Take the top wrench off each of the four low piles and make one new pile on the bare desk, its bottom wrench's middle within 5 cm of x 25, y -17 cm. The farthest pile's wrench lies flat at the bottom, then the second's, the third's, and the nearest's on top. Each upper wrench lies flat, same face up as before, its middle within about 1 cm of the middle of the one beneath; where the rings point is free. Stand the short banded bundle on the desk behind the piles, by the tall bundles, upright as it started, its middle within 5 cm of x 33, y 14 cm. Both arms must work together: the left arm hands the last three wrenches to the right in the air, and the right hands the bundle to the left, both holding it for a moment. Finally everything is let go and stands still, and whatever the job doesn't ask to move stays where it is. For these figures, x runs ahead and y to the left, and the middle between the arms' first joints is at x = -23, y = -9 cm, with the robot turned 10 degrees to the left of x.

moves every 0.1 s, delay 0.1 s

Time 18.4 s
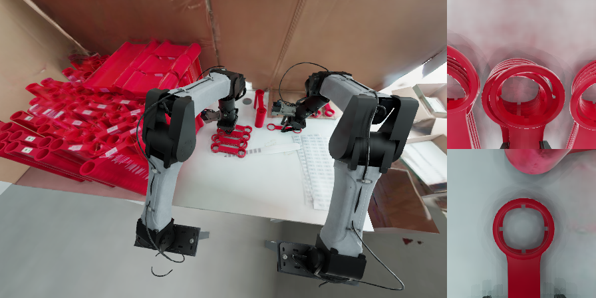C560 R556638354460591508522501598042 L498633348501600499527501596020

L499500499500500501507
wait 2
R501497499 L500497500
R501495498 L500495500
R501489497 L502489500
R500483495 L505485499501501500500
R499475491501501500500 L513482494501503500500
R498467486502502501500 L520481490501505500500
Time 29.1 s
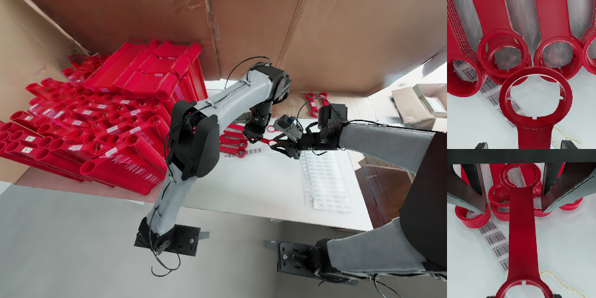C560 R537623326430561537548502588037 L523622330499600498546502589049

R511504505500498500490 L471484508501496498500
R524504510501496500490 L456489513501493498500
R536501516505494499490 L447494518501491498500
R545497522509492499490 L445500518501491498500
R547496524511490500490 L446504516500491499500
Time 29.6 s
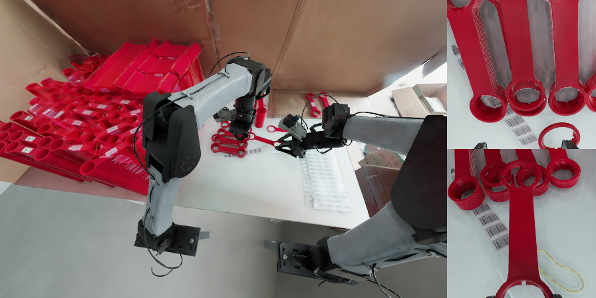C560 R544627327429564530546510588037 L508618333499600498538502592050

R547496528512488500490 L456511513500494499500
R547497530513487499490 L466515511501495498500
R542498535514486499490 L479521507500498499493
R538500538514486499490 L488524504500499499493
R530501539513486499490 L495521504500500499495
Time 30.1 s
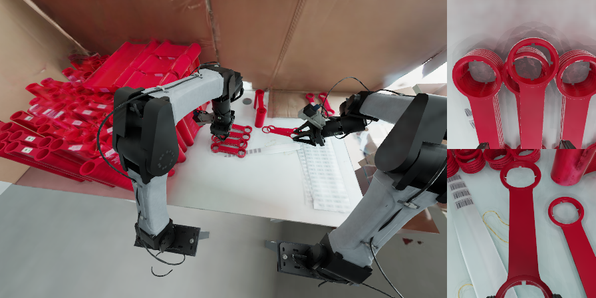C560 R562627337425562521535511593037 L493624336499600498530502595045

R523503537512488498490 L496518503
R516502529511490498490 L497512504
R511502521508493498490 L497510504
R507501512506495498490 L497507504
R506502506505497499490 L497506504
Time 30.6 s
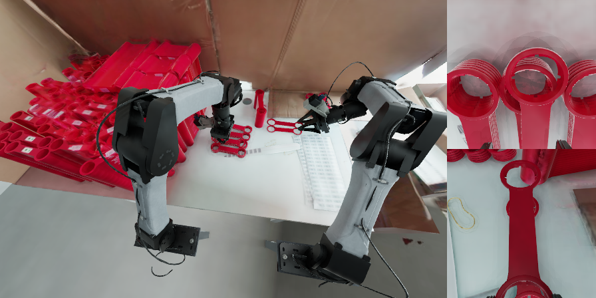C560 R569627349422561516524505597037 L493629336500600499530501595043

R504502502504498499490 L497506504
R503502501503499499490 L497506504
R503502501 L497506504
R503502501 L497506504
R503502500 L497505504
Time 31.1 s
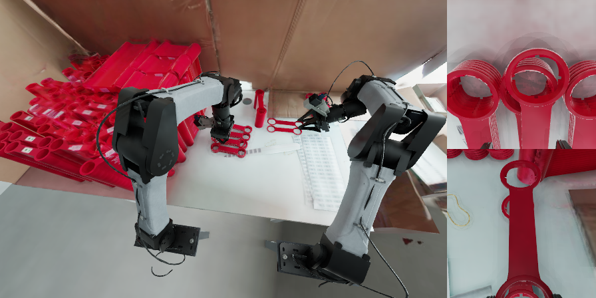C560 R569627350422561516523503597037 L493629336500600499530502595043

R503502501 L497505505
R503502500 L497505505
R503502500 L497505504
R503502500 L497505505
R503502501 L497505505
R503502500 L497505505
R502502500 L497505505
R502502500 L497505505
R502501500 L498505503
R502501499 L499505501
R502501499 L500505500
R502501499 L500505500
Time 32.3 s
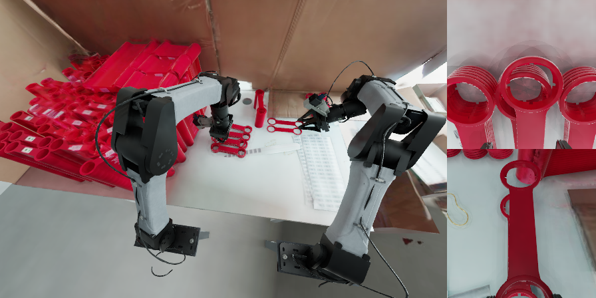C560 R569627350423561517523502597037 L492629337500600499530501595043

R502501499 L500505500
R502501499 L500505500
R502501499 L500505500
R502501499 L500505500
L500505500
L500504499
R501503499 L500505500499500500494
R501505499 L500504501499500500494
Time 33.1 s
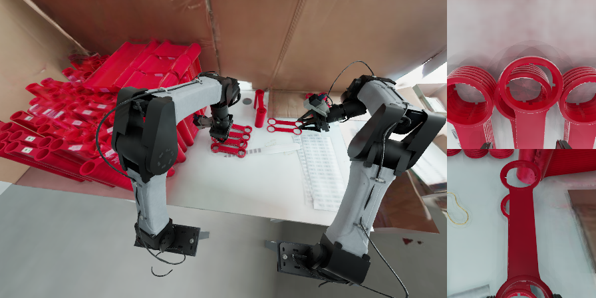C560 R569628350423561517522501598037 L492630337501600499530501595040

R501510498 L500505501
R501514496 L500506502
R502516495499499501490 L501507503
R503516495 L501507503
R503515496 L501506503
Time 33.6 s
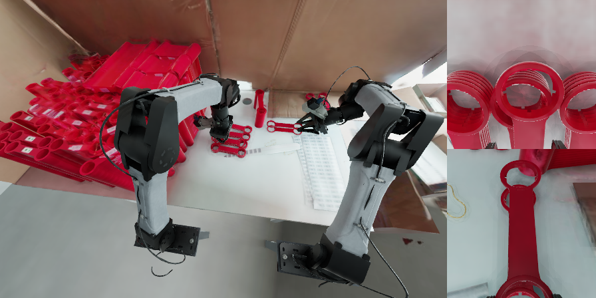C560 R569631349423561516521500598037 L492632338501600498530501595037

R503516496 L501505501
R502514497 L501504501
R502512498 L500504500
R502510498 L500504499
R502509498 L500503499
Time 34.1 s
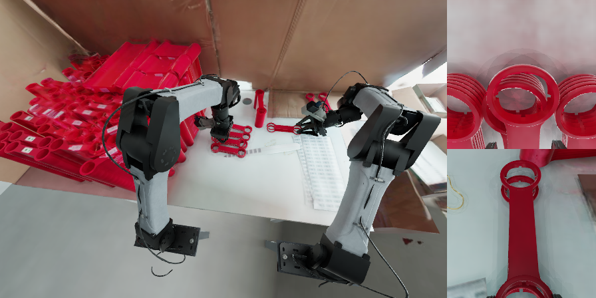C560 R569634349422561516520500598037 L492632338501600499530501595037

R502507498 L500503499
R502507498 L500503499
R502507498 L500503499
R502507498 L500503499
R502507498 L500502499
R502506498 L500502499
R502506498 L500502499
R502505498 L500502499
R502504498
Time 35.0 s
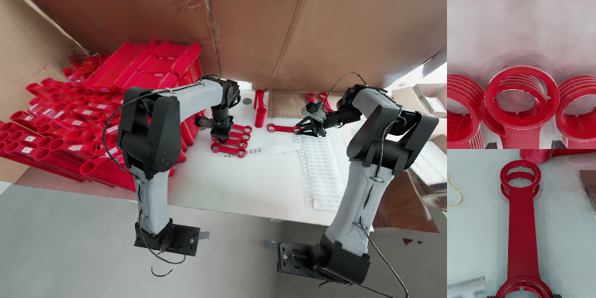C560 R570635349422561516520500598037 L493633338501600499530501595037

R501504498
R501504498
R501504498
R501503499
R501503499
R501503499
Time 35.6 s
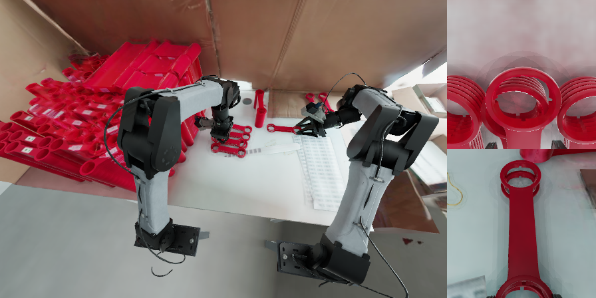C560 R570636349422561516520500598037 L492633338501600498530501595037

R501503499
R501503499
R501503499
R501503499
R501502499
R501502499
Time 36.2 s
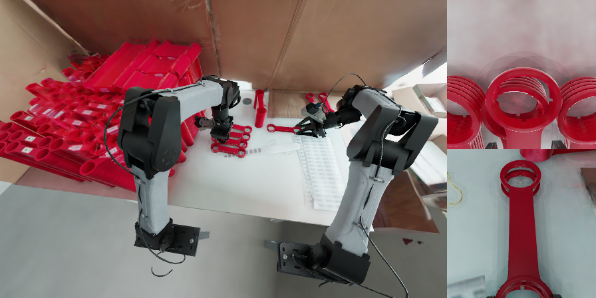C560 R570636349422561516521501598037 L492633338501600498530501595037

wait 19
L500499500
hold
hold
hold
hold
hold
L501499500
L502498500
L502499500
L502499501
L501498501
L501498501
L501498501
L501498502
L501498501
L501498501
L501498501
L501498501
L501498501
L501498502
L501498502
L501498502
L502498502
L502498502
L501498502
L502498502
L502497502
L502497502
L502497502
L502497503
L502497502
L502497503
L502497503
L501497502
L501497501
L501497501
L500497501
L500497501
L500497501
L500497500
L501497500
L500497500
L500497500
L500497500
L500497500
L500497500
L500497500
L500497501
L500497501
L500497501
L501497501
L501497501
L501497501
L501497501
L501497501
L501497501
L501498501
L500498501
L500498501
L500498500
L502495503
L503492505502500499500
L503492505502500499500
L502494504
